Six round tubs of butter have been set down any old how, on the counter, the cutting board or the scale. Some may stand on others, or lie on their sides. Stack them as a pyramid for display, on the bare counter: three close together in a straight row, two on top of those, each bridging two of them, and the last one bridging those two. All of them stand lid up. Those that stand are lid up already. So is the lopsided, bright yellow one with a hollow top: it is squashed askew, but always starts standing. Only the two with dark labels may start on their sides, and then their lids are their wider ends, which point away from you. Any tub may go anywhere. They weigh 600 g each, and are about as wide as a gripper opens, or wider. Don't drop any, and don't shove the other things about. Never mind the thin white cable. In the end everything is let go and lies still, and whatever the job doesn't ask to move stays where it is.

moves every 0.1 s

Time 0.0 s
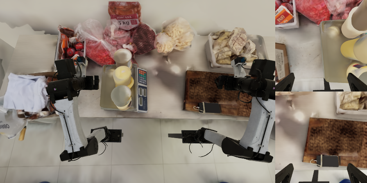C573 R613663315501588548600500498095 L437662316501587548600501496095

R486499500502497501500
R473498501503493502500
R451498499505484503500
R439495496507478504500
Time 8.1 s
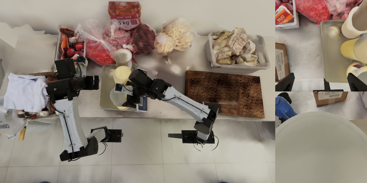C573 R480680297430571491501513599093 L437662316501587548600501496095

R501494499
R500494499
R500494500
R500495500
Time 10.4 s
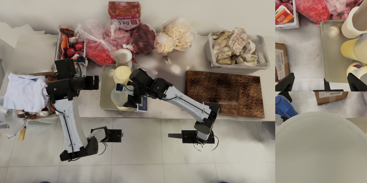C573 R482678296431572490501515599093 L437662316501587548600501496095

R496444512508505512490
R508449517509509513490 L517500500500509498500
R522461520509514512490 L533501501500518497500
R544479524509519509490 L549500501500530495500
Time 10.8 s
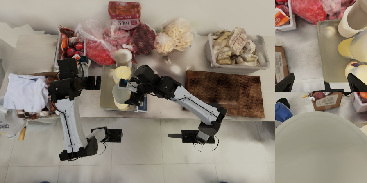C573 R487669298427568497508512599093 L441662317506587548599500487095

R555490530509523508490 L557499500500539493500
R555501542510525507490 L558499502499542492500
R550509553511527507490 L559497504500543492500
R543516563511527507490 L554497508502538493500
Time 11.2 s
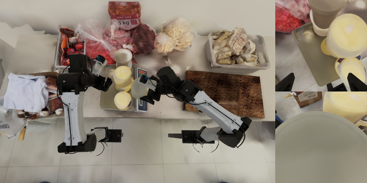C573 R509674306429569515531511594093 L457663319528587540587495451095

R539521568512527506490 L548498511503532493500
R536525571511527505490 L536502505502522495500
R534525573512526505490 L527505500500514496500
R533524574513526505490 L517502497500508497500
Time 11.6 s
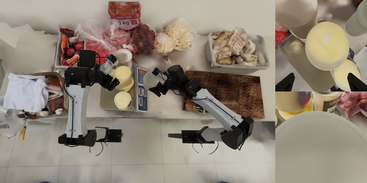C573 R523687321437571531552510584093 L467664321537586534575493434095

R533523576514526505490 L511502497500505497500
R532528577513526503490 L507500498500503497500
R533535577512526502490 L507500498500503497500
R532539573510525501490 L507499498500503497500
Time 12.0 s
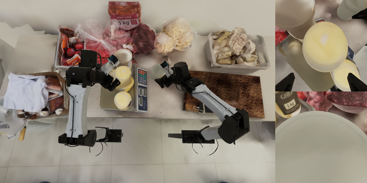C573 R538701341448570549573508567093 L468665321538587532574493433095

R533539569510524501490 L507499498500503497500
R528533563511521501490 L506499499500503497500
R524526558512519501490 L504500499
R517523548512515501490 L503500500
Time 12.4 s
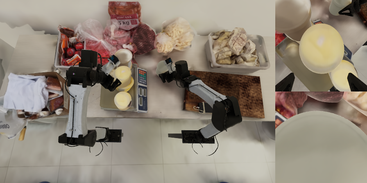C573 R547715354459572557585507553093 L469665320541586532572491431095

R512522539512511501490 L501500500
R507520529511508500490
R504520521510506500490
R502516517509505500490
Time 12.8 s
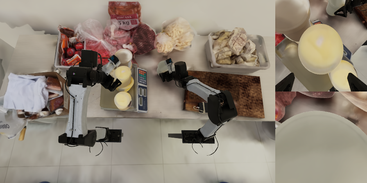C573 R549723358461571559587507549093 L469665320542585531572490431095

R502513515508505500490
R503511513507505499490
R504511511506504498490
R507520505502504496490
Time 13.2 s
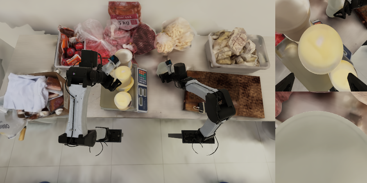C573 R549728358462572558587507548093 L469665320542585531572490431095

R509529498498504494490
R509535492495503493514
R509538486493502492500
R507530490495502493500
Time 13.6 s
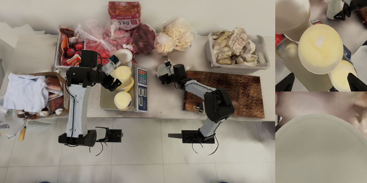C573 R550732356463574556587508548094 L469665320542585531572490431095

R509529491495503493500
R510529490495502493500
R511529488495502493500
R514527483494502493500
R518524477493502492500
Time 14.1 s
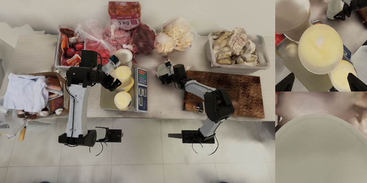C573 R550732356463574556587508548094 L469665320542585531572490431095

R523517466493502492500
R527510457493501492500
R528503458494501494500
R526500463496501495500
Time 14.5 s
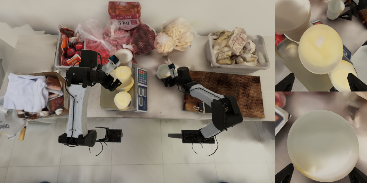C573 R554725349462572557587507549094 L469664320542585532572491431095

R519502474497502496500
R513506480498501497500
R510518484495502495500
R511528485493502494500
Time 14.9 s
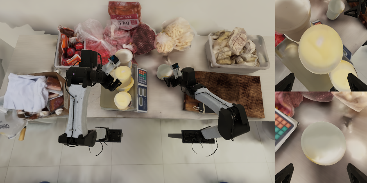C573 R555715347458566562586507550094 L469664320542585532572491431095

R511534486491502493500
R511535486491503493500
R512534486491503493500
R512534487491503493500
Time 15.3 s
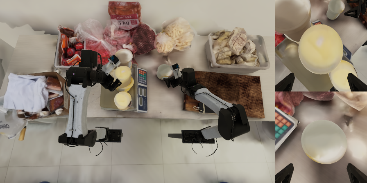C573 R555716346458567561586508550094 L469664320542585532572491431095

R511531489492503493500
R508524493494502494500
R506518495496502496500
R504510497498501497500
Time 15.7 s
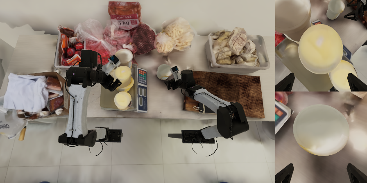C573 R558722343462572558588507548094 L469664320542585531572491431095

R501503499
hold
hold
hold
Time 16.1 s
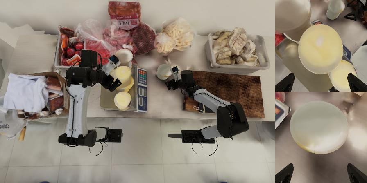C573 R558723343464573558588506547094 L469664320542585531572491431095

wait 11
R514498492497503498500 L505507510502499501500
R528497484494505496500 L511514520504498501500
R544483476494510495500 L518524524502498501500
R556467472497515496500 L521532524500499500500
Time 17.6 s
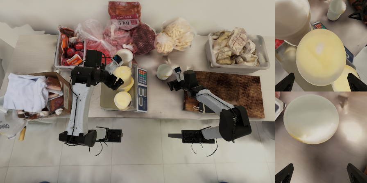C573 R565720340469576557590505542094 L473668323541586532571492430095

R559457471500516496500 L519530521
R558456472502516496500 L517526518500499500500
R549468473500513497500 L514518514
R541478475499510498500 L512514512
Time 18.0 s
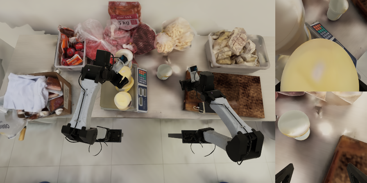C573 R582704335480572567596501528094 L478676328540586530571492430095

R531492480498507499500 L507511507
R525500485498505499500 L504509504500499499500
R515504489498503499500 L503507503
R507506490 L502506502
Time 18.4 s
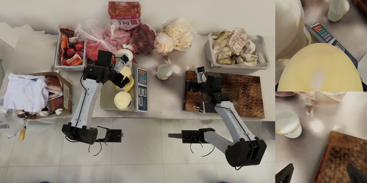C573 R589702332485572567598500522094 L479677329540586531571492430095

R503504492 L502506501
R502503493 L502506501
R502502493 L502505501499500499484
R502502493 L502502501500500499484
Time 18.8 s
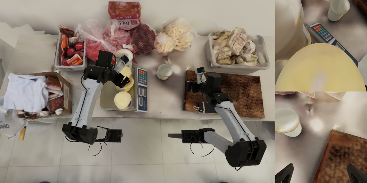C573 R589702331485573567598500522094 L479678329541586531571491430093

R502501494 L501501501500500500487
R502501497 L501501501500500500487
L501501501500500500487
hold
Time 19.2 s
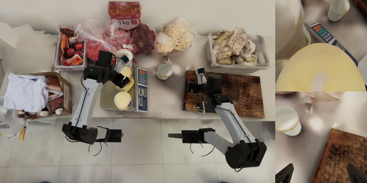C573 R590702330486573567598499521094 L479678329541586531571491430093

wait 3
L502489498501500499490
L503476495502500498490
L506461498505498498490
L509446501508496497490
